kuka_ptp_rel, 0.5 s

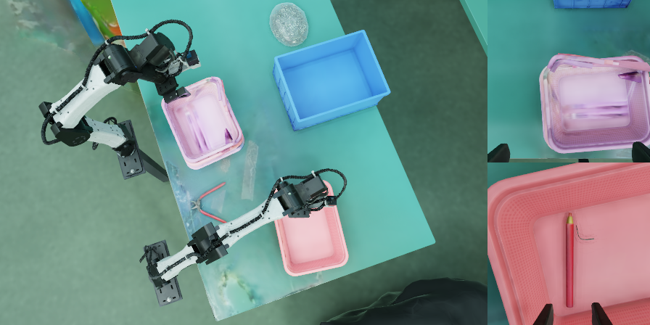R joints 10 137 132 -69 10 27, 524 -164 111, 29 -13 -95, -32 -95 3, 29. L joints 14 76 99 -83 5 12, 277 283 320, 50 2 -87, 2 -100 -2, 94. Camera 312 -196 1362, 6 18 -98, 95 -32 0

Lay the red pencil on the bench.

R: PTP_REL {A1 -0.06, A2 -0.38, A3 -0.77, A4 0.61, A5 -0.22, A6 -0.04}
R: GRIP(30.2)
